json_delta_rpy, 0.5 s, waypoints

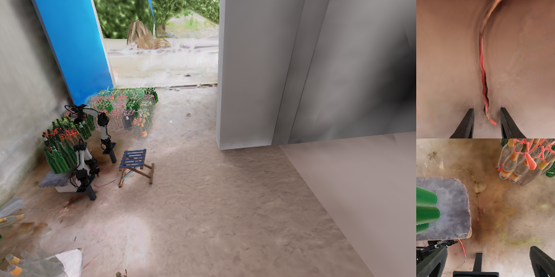R 276 -324 527, 48 0 -88, 1 -100 1, 94. L 101 -20 12, 1 -1 -100, -94 -35 -1, 31. Camera -1187 1599 1693, 0 -82 -58, -100 0 0

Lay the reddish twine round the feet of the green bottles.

{"left": {"position": {"x": 0.9, "y": -0.3, "z": -2.1}, "rotation": {"roll": -0.4, "pitch": 0.1, "yaw": 0.1}, "grip": 0.00}}
